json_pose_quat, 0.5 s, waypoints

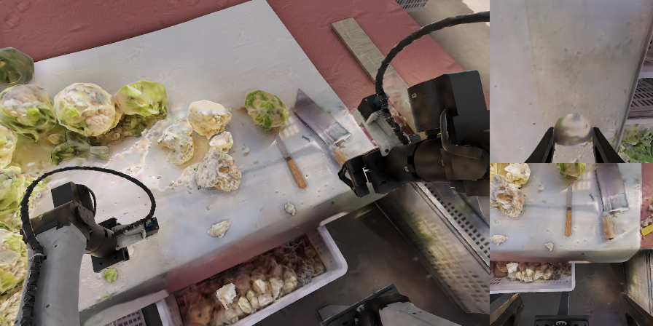R 270 -272 295, 43 0 -90, -1 -100 -1, 93. L 380 244 57, -2 -5 -100, -100 1 2, 39. Camera 160 26 746, 41 -19 -89, -41 -91 1
{"right": {"position": [0.270, -0.272, 0.295], "rotation": [0.003, -0.976, 0.004, -0.218], "gripper": 0.093}, "left": {"position": [0.380, 0.244, 0.057], "rotation": [0.023, 0.705, -0.709, 0.011], "gripper": 0.039}}

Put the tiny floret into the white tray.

{"left": {"position": [0.381, 0.240, 0.067], "rotation": [0.018, 0.706, -0.708, 0.017], "gripper": 0.036}}
